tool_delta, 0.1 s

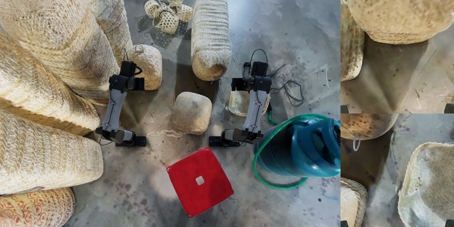R 397 938 488, -2 90 44, 100 2 0, 92. L -206 935 490, 1 90 44, 100 0 -1, 92. Camera 1237, 0 95 32, 100 0 0

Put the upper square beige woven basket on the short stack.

L499506499498502501500
